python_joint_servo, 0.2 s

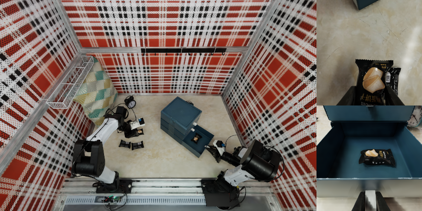R joints -43 90 20 -26 -68 -96, 217 -293 39, 62 69 -37, 75 -66 0, 13. L joints -6 89 61 -50 27 63, 299 198 105, 15 -47 -87, -95 -31 0, 40. Camera -120 49 895, 64 0 -77, 0 -100 0
right.servo_j([-0.746, 1.563, 0.354, -0.458, -1.181, -1.668])
right.gripper.move(0.013)
left.servo_j([-0.099, 1.552, 1.068, -0.868, 0.468, 1.099])
left.gripper.move(0.040)

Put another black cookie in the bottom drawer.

right.gripper.move(0.000)
left.servo_j([-0.243, 1.446, 0.956, -0.792, 0.431, 0.893])
left.gripper.move(0.038)
